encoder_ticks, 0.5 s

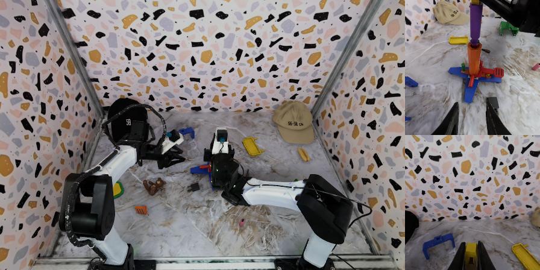R joints 54 103 58 44 53 2, 384 -7 248, 100 0 2, 0 -100 -3, 13. L joints -6 96 65 -28 54 51, 358 128 166, 22 -85 -48, -96 -27 3, 32. Camera -139 70 867, 65 -3 -76, -2 -100 3
2662,3217,2711,2553,2654,2067,13,1984,3137,2787,1726,2667,2627,32

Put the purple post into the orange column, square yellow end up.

2662,3231,2703,2562,2653,2066,0,1984,3137,2787,1726,2667,2627,32
